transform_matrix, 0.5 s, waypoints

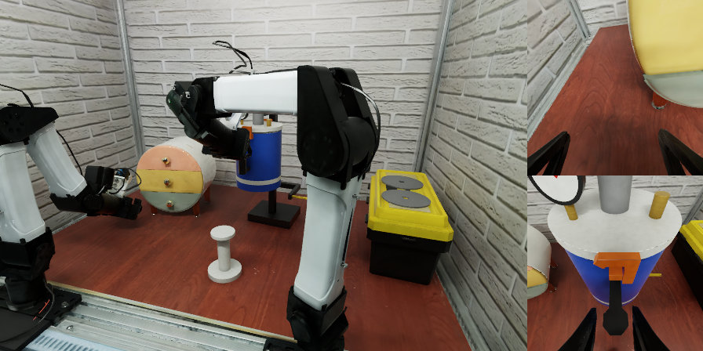R 292 -74 291, 87 -14 -48, -15 -99 1, 35. L 368 367 60, 85 26 -46, 19 -96 -19, 92. Camera -350 -300 462, 92 24 -32, 25 -97 0
right matrix: 0.477 -0.149 0.866 0.292 -0.061 -0.989 -0.137 -0.074 0.877 0.012 -0.480 0.291; gripper: 0.035
left matrix: 0.495 0.190 0.848 0.368 -0.072 -0.963 0.258 0.367 0.866 -0.189 -0.464 0.060; gripper: 0.092

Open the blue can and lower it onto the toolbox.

right matrix: 0.477 -0.144 0.867 0.292 -0.070 -0.990 -0.126 -0.074 0.876 0.000 -0.482 0.292; gripper: 0.034
left matrix: 0.495 0.190 0.848 0.369 -0.073 -0.963 0.258 0.367 0.866 -0.189 -0.463 0.060
